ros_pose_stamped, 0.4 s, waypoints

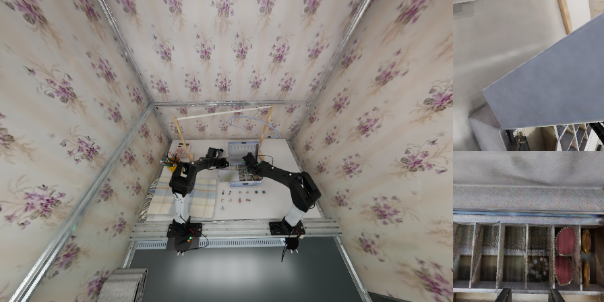R 371 -114 81, 54 1 -84, 5 -100 2, 29. L 420 32 66, 22 -78 -58, -25 -62 74, 0. Camera -124 59 886, 64 -1 -77, -2 -100 0
right_pose: {position: {x: 0.3709, y: -0.1138, z: 0.0806}, orientation: {x: 0.958, y: 0.026, z: 0.284, w: 0.002}}
right_gripper: {position: 0.0288}
left_pose: {position: {x: 0.4195, y: 0.0324, z: 0.0657}, orientation: {x: 0.887, y: -0.065, z: 0.158, w: 0.430}}
left_gripper: {position: 0.0000}

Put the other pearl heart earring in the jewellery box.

right_pose: {position: {x: 0.2443, y: -0.0242, z: 0.1149}, orientation: {x: 0.960, y: 0.019, z: 0.280, w: -0.001}}
right_gripper: {position: 0.0286}
left_pose: {position: {x: 0.4168, y: 0.0343, z: 0.0550}, orientation: {x: 0.894, y: -0.059, z: 0.147, w: 0.418}}
